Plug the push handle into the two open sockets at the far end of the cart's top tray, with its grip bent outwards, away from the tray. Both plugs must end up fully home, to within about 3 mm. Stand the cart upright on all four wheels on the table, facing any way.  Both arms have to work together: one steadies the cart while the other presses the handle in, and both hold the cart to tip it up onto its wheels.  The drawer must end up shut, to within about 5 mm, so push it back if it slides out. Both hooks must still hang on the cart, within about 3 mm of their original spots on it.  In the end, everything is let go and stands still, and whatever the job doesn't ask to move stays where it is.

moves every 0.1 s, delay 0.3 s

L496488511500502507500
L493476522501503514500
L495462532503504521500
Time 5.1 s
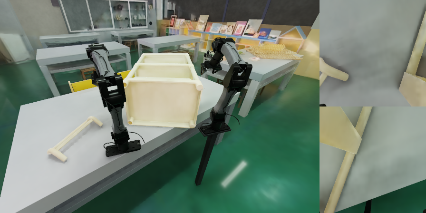C533 R588592495488588545597499526092 L417592446487588545596500527092

L500455533505504524500
L509453532507504525493
L516454531508503524493
L520462526507502522494
L520468522506501520500
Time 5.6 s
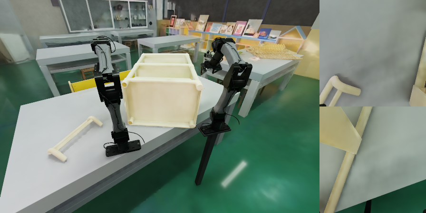C533 R588592495488588545597499526092 L418583458475583550597517519091

L517473517506499518500
L519477517506499517500
L522480517505500517500
L522482516505500516500
L523485518505501517495
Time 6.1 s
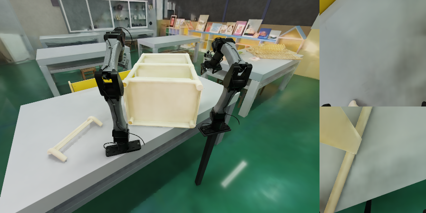C533 R588592495488588545597499526092 L429571470464572560592538510084

L524489518505501518495
L523489519505501517500
L524490524507502517500
L524492527507502517500
L524493526508502516500
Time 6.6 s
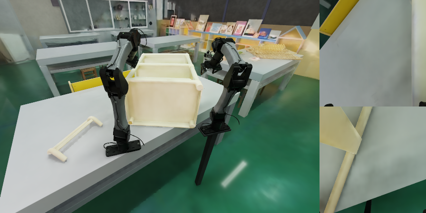C533 R588592495488588545597499526092 L443569477456563564584554504079

L523503526505503515495
L520510524503502513495
L516512522502502511500
L514509519502502509500
L506509514502501507500
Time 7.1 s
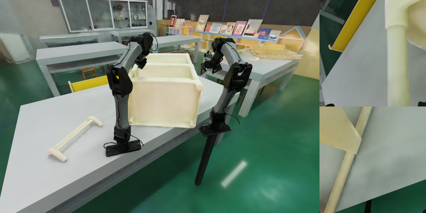C533 R588592495488588545597499526092 L455570486452553570574568500077

L500508510501499506500
L497509507500499506500
L495504505501498505500
L494504504501498505500
L493502503501498504500
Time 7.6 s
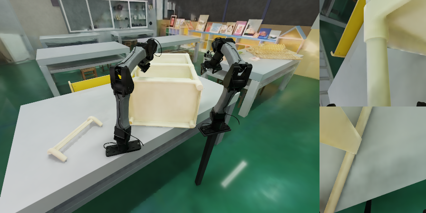C533 R588592495488588545597499526092 L460577492450550571567574495075

L493502503502498504500
L493501502502498504500
L493498501502498503500
L492491500503497503500
L492489499504497502500
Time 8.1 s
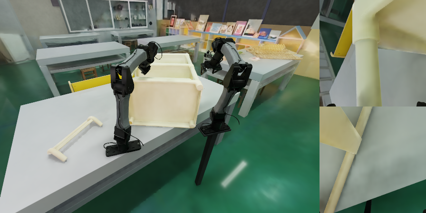C533 R588592495488588545597499526092 L460581494450551570565575492075

L492489499504497502500
L492489499504497502500
L492489499504497502500
L493490499503498502500
L495492499502498501500
L497493498
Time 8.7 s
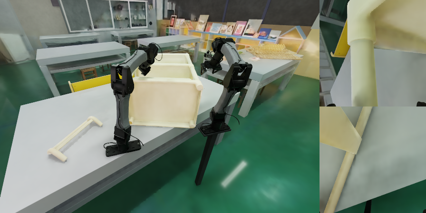C533 R588592495488588545597499526092 L460583494449550569564576492075

L499494498
L499495498
L500495498
L500496498
L500497498
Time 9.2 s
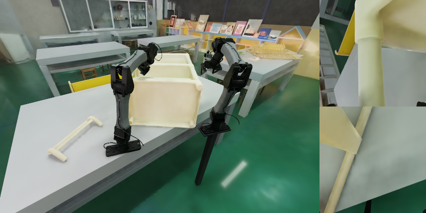C533 R588592495488588545597499526092 L459582495446548569562578494075

hold
L500501498
hold
hold
hold
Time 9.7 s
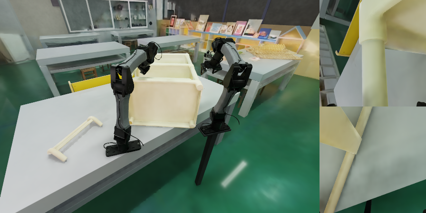C533 R588592495488588545597499526092 L459581495446548570563578495075

hold
hold
hold
L494506507
L489511513
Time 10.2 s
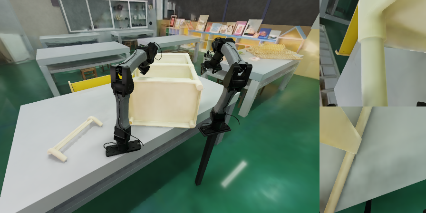C533 R588592495488588545597499526092 L458581494446548569563578495075

L487514516
L490517518
L496517518500504499500
L499515518500504499500
L500514516500504499500
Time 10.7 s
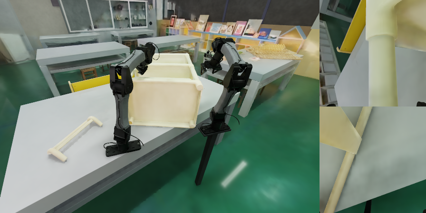C533 R588592495488588545597499526092 L454582496444547568563578498075

L500512515500504500500
L500515515499504500500
L500516514498504500500
L500516514498504500500
L502517513498504500500
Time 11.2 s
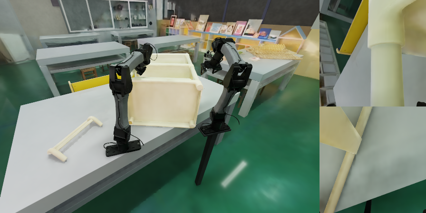C533 R588592495488588545597499526092 L451584500444547568563577499075

L504517512497504500463
L505516510497504500463
L505516510497504500481
L499508509
L499508509
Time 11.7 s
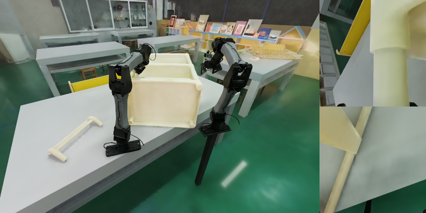C533 R588592495488588545597499526092 L450585501446548569564577498048

L499508509
L499507507500500502462
L500507505499500501462
L498504504500499502470
L498504504500499502470
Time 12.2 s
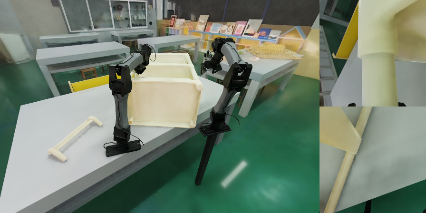C533 R588592495488588545597499526092 L451586502447548570564576496038

L498504504500499502469
L498504504
L498504504
L498504504
L498504504
L498504504
L498504504
L498504504
L498504504
L487501510502498502490
L476499517503496503490
L465497525504497503490
L456496531505497504490
L462496526505496503490
L500500500500500500490
